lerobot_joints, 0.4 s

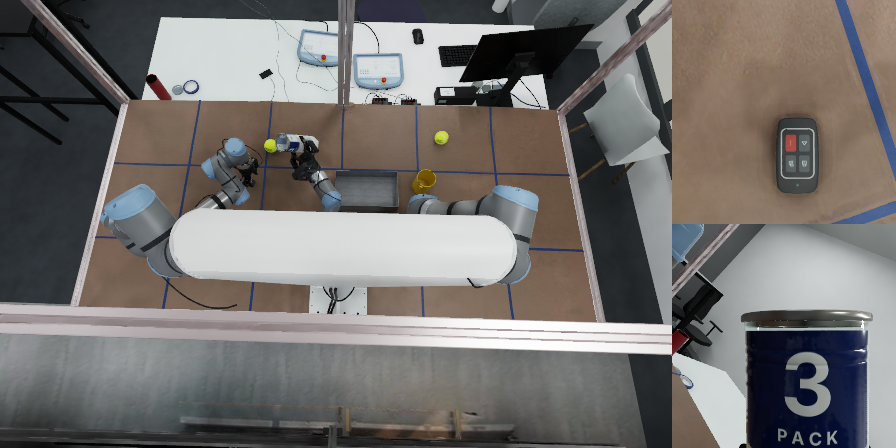R joints 19 -24 47 10 47 -28, 569 192 317, 85 52 7, 34 -65 68, 73. L joints -51 -103 -97 -103 -123 -120, 504 429 77, 0 0 -100, 94 -35 -1, 62. Camera -176 5 1581, 29 1 -96, 2 -100 0
{"right_j1.pos": 18.7, "right_j2.pos": -23.6, "right_j3.pos": 47.4, "right_j4.pos": 10.4, "right_j5.pos": 46.8, "right_j6.pos": -28.0, "right_grip.pos": 83, "left_j1.pos": -50.9, "left_j2.pos": -103.4, "left_j3.pos": -97.0, "left_j4.pos": -103.4, "left_j5.pos": -123.2, "left_j6.pos": -120.2, "left_grip.pos": 71}

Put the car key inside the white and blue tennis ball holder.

{"right_j1.pos": 18.7, "right_j2.pos": -23.6, "right_j3.pos": 47.4, "right_j4.pos": 10.4, "right_j5.pos": 46.8, "right_j6.pos": -28.0, "right_grip.pos": 37, "left_j1.pos": -50.4, "left_j2.pos": -103.3, "left_j3.pos": -95.8, "left_j4.pos": -105.1, "left_j5.pos": -122.9, "left_j6.pos": -121.5, "left_grip.pos": 71}
